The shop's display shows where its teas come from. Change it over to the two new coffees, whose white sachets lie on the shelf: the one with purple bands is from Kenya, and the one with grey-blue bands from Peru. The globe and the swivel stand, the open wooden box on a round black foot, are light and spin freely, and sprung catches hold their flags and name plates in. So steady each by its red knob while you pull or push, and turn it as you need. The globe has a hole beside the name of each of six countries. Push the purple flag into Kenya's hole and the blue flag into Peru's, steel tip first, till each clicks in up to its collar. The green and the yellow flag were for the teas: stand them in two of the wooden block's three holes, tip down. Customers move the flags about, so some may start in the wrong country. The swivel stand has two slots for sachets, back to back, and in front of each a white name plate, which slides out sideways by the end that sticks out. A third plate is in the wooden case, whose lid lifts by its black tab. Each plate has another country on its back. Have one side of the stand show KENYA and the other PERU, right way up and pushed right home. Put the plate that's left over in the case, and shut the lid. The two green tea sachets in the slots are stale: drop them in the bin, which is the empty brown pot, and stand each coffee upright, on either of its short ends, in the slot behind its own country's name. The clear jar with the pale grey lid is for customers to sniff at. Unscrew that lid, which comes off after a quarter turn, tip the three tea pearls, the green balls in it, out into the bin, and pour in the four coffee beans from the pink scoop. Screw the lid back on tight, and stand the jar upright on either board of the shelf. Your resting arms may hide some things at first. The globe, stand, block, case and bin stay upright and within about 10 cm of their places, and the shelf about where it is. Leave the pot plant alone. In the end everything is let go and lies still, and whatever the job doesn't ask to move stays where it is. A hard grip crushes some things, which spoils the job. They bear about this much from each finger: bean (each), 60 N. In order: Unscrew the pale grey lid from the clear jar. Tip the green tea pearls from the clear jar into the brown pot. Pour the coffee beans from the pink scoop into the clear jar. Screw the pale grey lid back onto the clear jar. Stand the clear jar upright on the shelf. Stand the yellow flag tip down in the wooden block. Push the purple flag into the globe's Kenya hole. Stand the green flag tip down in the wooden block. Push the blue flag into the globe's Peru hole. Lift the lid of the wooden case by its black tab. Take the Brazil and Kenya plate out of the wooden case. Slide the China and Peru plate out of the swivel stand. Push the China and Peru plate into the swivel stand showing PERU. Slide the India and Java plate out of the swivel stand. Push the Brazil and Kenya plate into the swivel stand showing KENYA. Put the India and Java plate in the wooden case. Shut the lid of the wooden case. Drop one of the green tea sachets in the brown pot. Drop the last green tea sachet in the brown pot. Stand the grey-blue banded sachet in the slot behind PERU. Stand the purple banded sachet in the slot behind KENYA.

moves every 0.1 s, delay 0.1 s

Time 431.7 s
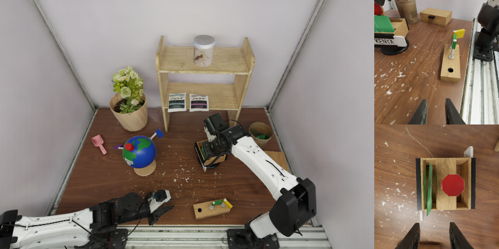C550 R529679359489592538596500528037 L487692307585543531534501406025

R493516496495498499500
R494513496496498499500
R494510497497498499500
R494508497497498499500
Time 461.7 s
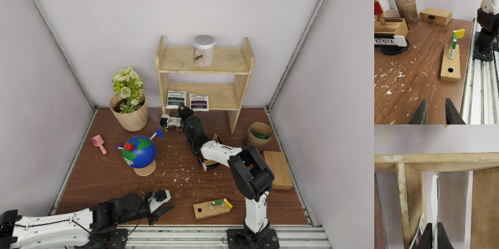C550 R494655409472500596503400501005 L487692307585543531534501406025

R515511487480502501500
R515509487480502502500
R518503483477503504500
R524496479475504507500
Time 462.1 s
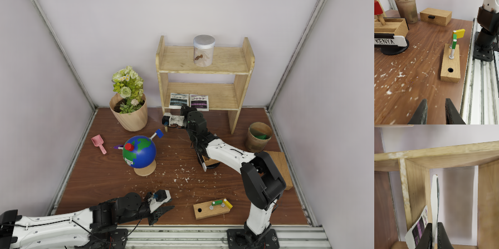C550 R498652404473513595508402516005 L487692307585543531534501406025

R530495475473506509500
R534497472471507510500
R534506470469508509500
R534515469468508508500
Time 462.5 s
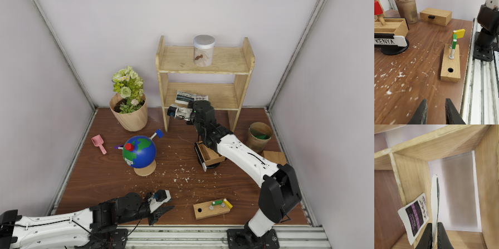C550 R506640398476526593522408531005 L487692307585543531534501406025

R524525476473505504500
R524528475474506504500
R525527474473507505500
R529523471472509507500
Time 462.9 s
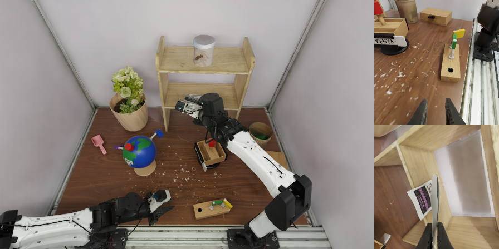C550 R515638391479542588532418547005 L487692307585543531534501406025

R531517470473511509500
R531521469473512510500
R528528470472512509500
R527535473471513508500
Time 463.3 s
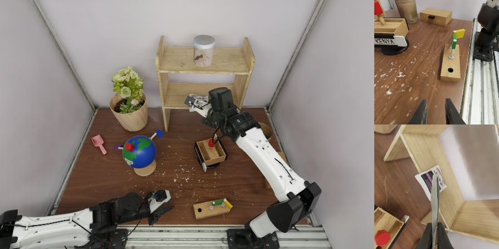C550 R524637384483556581547433557005 L487692307585543531534501406025

R526536475471514508500
R524538478472516507500
R522542481472517507500
R520548485472518506500
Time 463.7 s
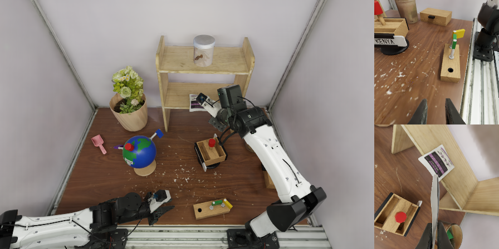C550 R532639378487569572562449560005 L487692307585543531534501406025

R520550487472519506500
R518548488473519506500
R517545488474520506500
R514544488475519507500
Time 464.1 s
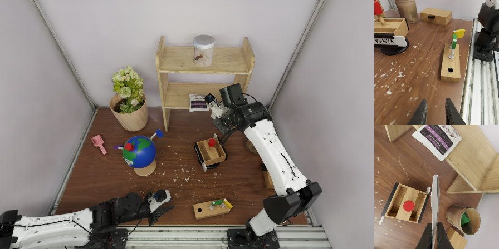C550 R539647376494580559577466554005 L487692307585543531534501406025

R512544488475519507500
R507537489479514505500
R503535488480513505500
R501532488481512506500
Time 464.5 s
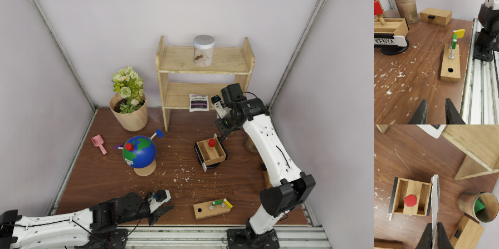C550 R542654375496588547588480544005 L487692307585543531534501406025

R502531488481511506500
R501531490482509506500
R500530490483508505500
R498529490483507505500
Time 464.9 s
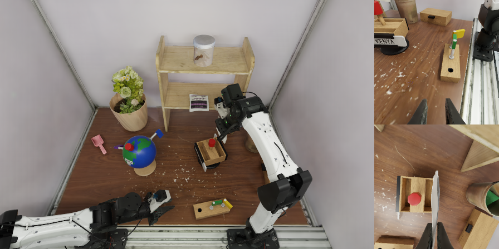C550 R542658373494592540593490535005 L487692307585543531534501406025

R498528491484506504500
R499527492485504503500
R499526493486503502500
R500523493488501501500
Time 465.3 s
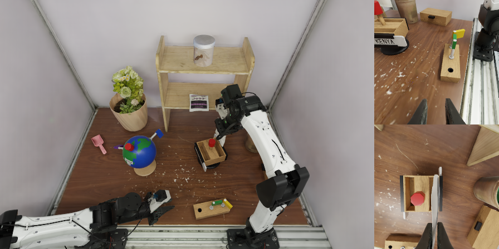C550 R541661373492593535595497530005 L487692307585543531534501406025

R500521493489500500500
R501520493490500499500
R501519493490500499500
R501519493490500499500
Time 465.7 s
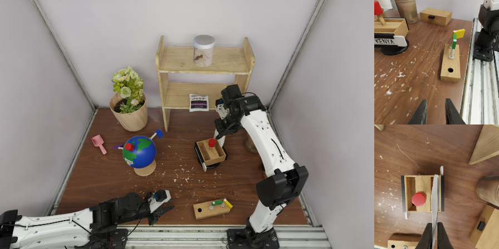C550 R541661373491594533596499529005 L487692307585543531534501406025

R502519493490499498500
R502517493491499498500
R502512494494499499500
R501505495497499499500
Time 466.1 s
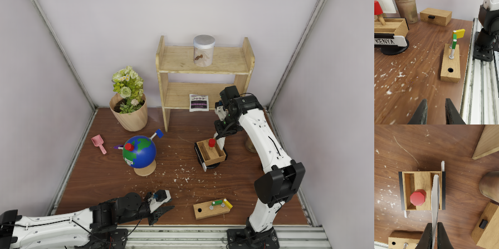C550 R541665372491596527596500529005 L487692307585543531534501406025

R501503497
R500502498
R500502499
hold
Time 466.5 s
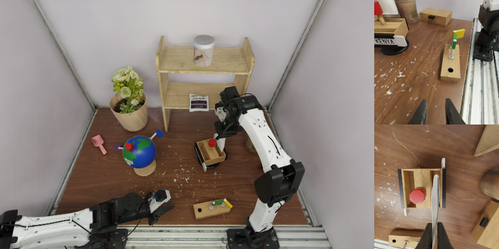C550 R542666371492596525596501529005 L487692307585543531534501406025

hold
hold
hold
hold
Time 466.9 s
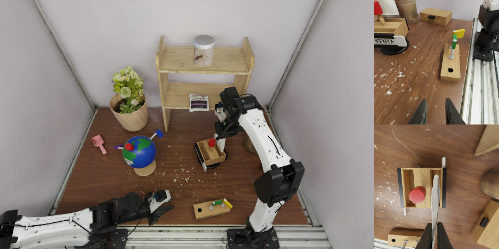C550 R542666371492597525596501530005 L487692307585543531534501406025

R499501503503498500500
R498502506506496501500
R499505506507495501500
R499501506509495502500
R499498506510497502500
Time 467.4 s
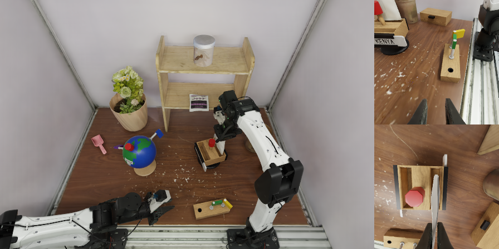C550 R542672371492597523594500533005 L487692307585543531534501406025

R498499507509498503500
R498504508508500503500
R498508509507500503500
R498509508506500502500
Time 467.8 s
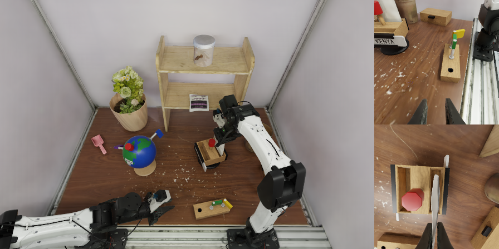C550 R542676371491596526594499535005 L487692307585543531534501406025

R498507508507500502500
R498503508507500503500
R498500507507500503500
R498494508507500503500
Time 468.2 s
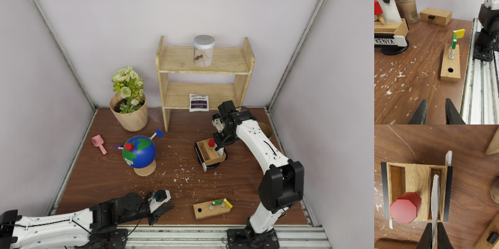C550 R542683371492596526594499535005 L487692307585543531534501406025

R498494506506500502500
R498496503504500502500
R499498501503500501500
R498501500
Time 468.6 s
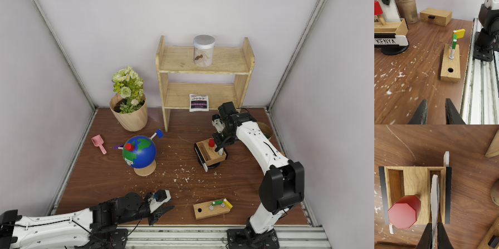C550 R541683371491596528594499535005 L487692307585543531534501406025

R498502499
R499502500
R500502501
R500502501
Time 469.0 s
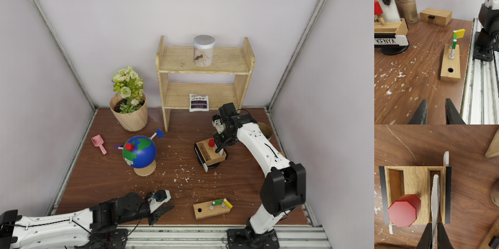C550 R542683371490595529594499535005 L487692307585543531534501406025

R499502501
R499502501
R499502501
R500502501
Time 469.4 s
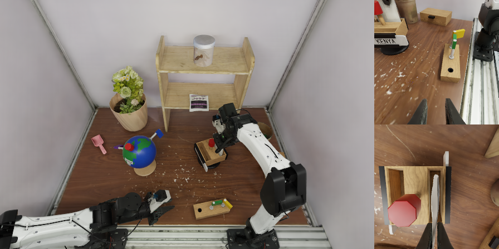C550 R542683371490595530594498535005 L487692307585543531534501406025

R500502501
R500502501
R499502501
hold
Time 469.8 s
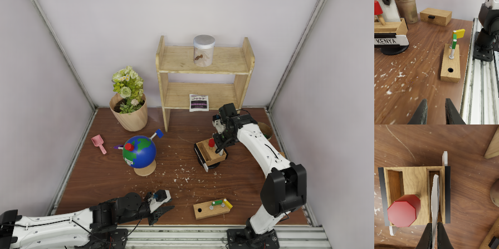C550 R542683371490595530594498535005 L487692307585543531534501406025

hold
hold
hold
R500501500498500501517
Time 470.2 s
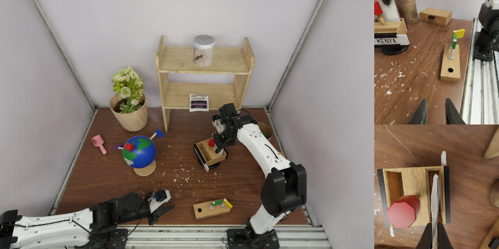C550 R542683371490595531594498535005 L487692307585543531534501406025

R500501500498500500517
R500500499498500500512
R499495498
R500492499
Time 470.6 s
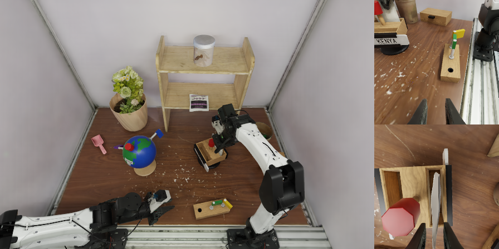C550 R541686372490595528594499535021 L487692307585543531534501406025

R501492499
R504485495500501500500
R506479491500501500500
R505465492503503500500
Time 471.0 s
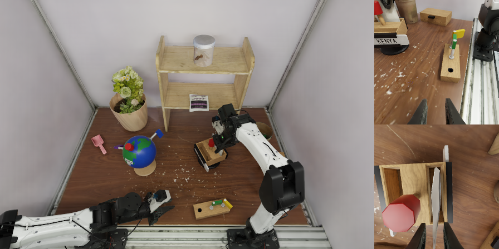C550 R542685370491596527594499535021 L487692307585543531534501406025

R504455493506505500500
R502458500510509501500
R501468505512511500500
R500480508512513500500
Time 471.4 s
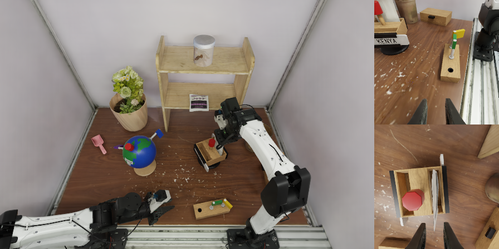C550 R542674370490594532595500530021 L487692307585543531534501406025

R497484513513513500500
R495484519516516502500
R493484521519520504500
R491485523520522506500
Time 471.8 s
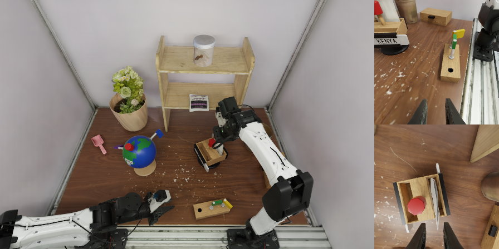C550 R540670372493591542598499519021 L487692307585543531534501406025

R489485524521523507500
R489485526522524509500
R490485525523524510500
R490484525523524511522
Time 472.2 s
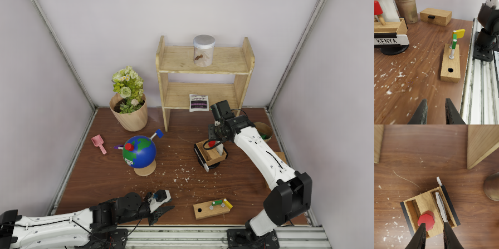C550 R535670377497584555600504500021 L487692307585543531534501406025

R490482525524524512522
R490480525524524514512
R490481524524524515500
R490481523524523516500
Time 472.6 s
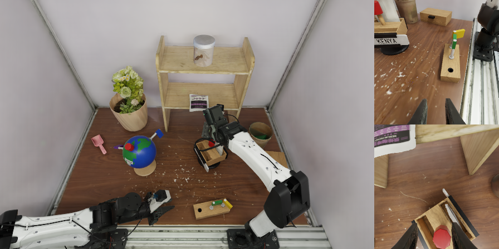C550 R531669382501574567597515482042 L487692307585543531534501406025

R490482522524522516500
R490483521523522517500
R491484521523521517500
R491486521523521518500
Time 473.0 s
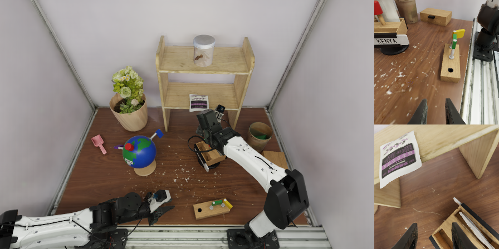C550 R526667386504561579589533470042 L487692307585543531534501406025

R490491520522520518500
R490493519521519519500
R490491517521519519500
R491490516522518520500
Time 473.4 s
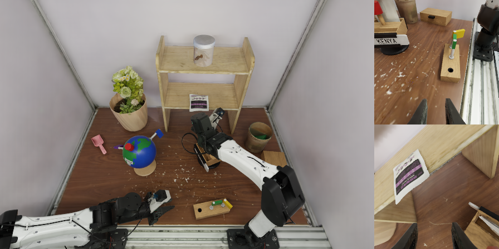C550 R522666390508549587577552464043 L487692307585543531534501406025

R491490515522518521500
R492492513522517521500
R493491513521516522500
R493491511521516522500
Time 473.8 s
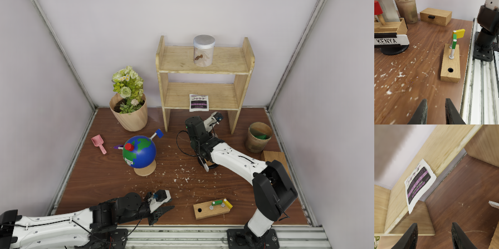C550 R518666394512536593561571465043 L487692307585543531534501406025

R494491510521515522500
R493492508521514522500
R494494507521514522500
R495493507521513523500
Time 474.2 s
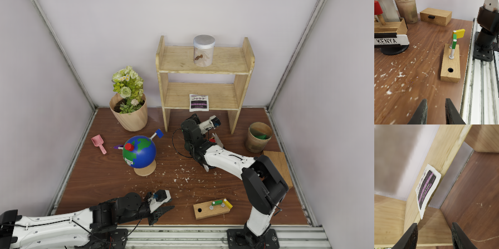C550 R514666397516523596542587472043 L487692307585543531534501406025

R495494506521513524500
R496495504520512524500
R496496503520511524500
R499495501515508518500
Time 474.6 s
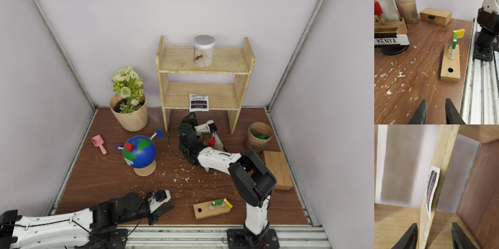C550 R511666400522510597521597485043 L487692307585543531534501406025

R500494501513507515500
R500494501512506514500
R499498502510506512500
R499501503508505509500
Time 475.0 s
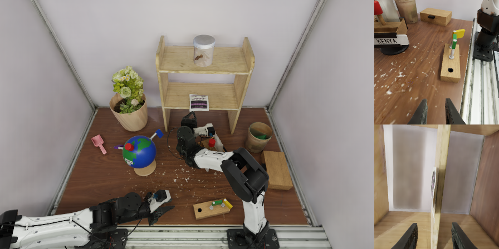C550 R510666401526503597507600495043 L487692307585543531534501406025

R500500503506504506500
R502499502504504505500
R502498501503503504500
R502498500503503503500
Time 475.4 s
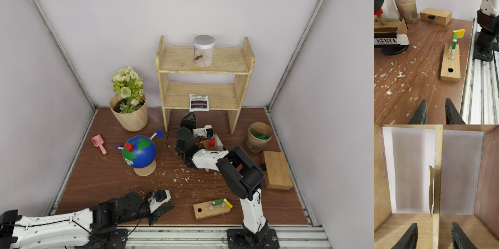C550 R510667402527501596502600499043 L487692307585543531534501406025

R502499500502503502500
R502500500502503501500
R502501500501503501500
hold
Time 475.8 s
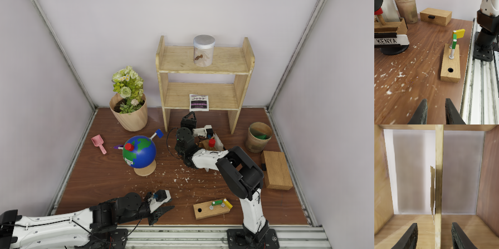C550 R510667403528500596500600500043 L487692307585543531534501406025

hold
hold
hold
hold
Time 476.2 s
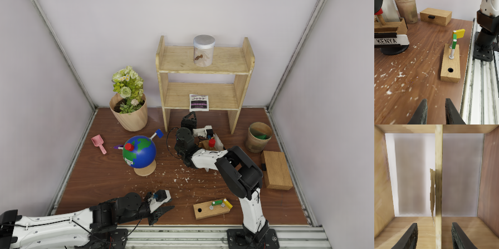C550 R511667403530499595499600501043 L487692307585543531534501406025

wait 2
R499500508500498498500
R500499516500498498500
R503499525500498498500
R505499528500498498500
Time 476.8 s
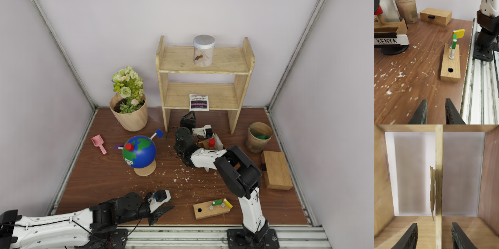C550 R509666404530499595499600502043 L487692307585543531534501406025

R508500527499499497500
R508502522499499497500
R506503518498498497500
R506503515498498497500
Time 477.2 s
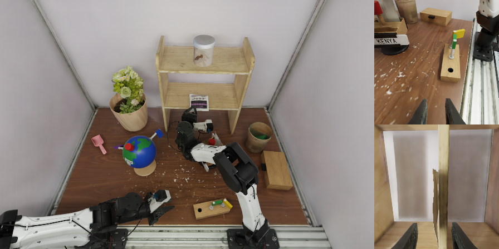C550 R511665411531497595499600503043 L487692307585543531534501406025

R505503512498499498500
R504503508
R502504506498498498500
R502504504498498498500
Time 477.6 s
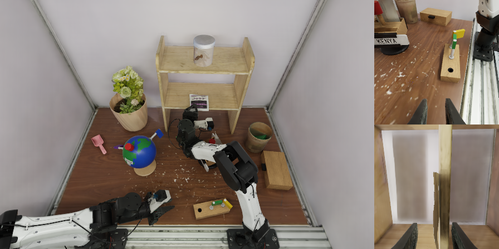C550 R512665414531497595499600503043 L487692307585543531534501406025

R502504504498498498500
R502504504
R503503504
R502502502499500499495
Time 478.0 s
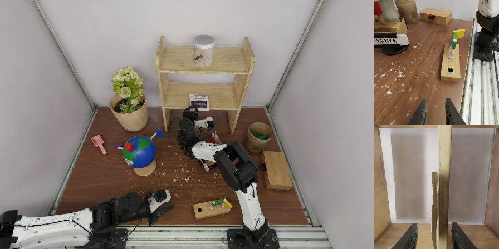C550 R512666414530498595500600502043 L487692307585543531534501406025

R500501501500500499495
R499500500500500500492
R499500500500500500492
R500500500500500500492
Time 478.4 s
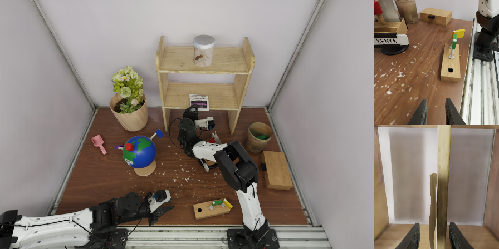C550 R513666415529498596501600501035 L487692307585543531534501406025

R500500500500500500492
R499499499501500500492
R500498499501500501492
R500496499502500501492
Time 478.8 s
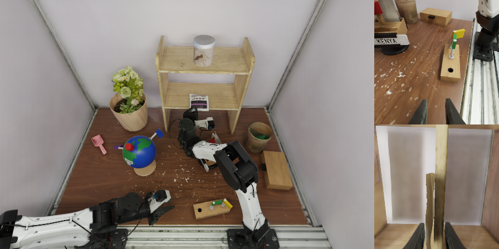C550 R513667415529499596502600500024 L487692307585543531534501406025

R500495499502500501492
R500494499502500502492
R500494499502500502495
R500494499502500502495
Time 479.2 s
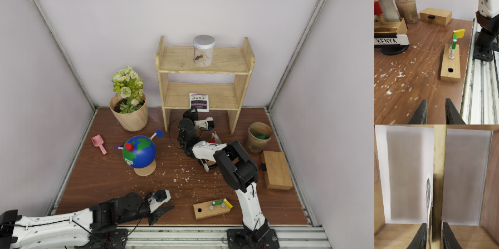C550 R513668415530500596503600499019 L487692307585543531534501406025

R500491499502500502506
R500489499
R500485499
R501482499
R501482500
R501482500
R500482499
R500482499
R500482499
R500482500502500502500
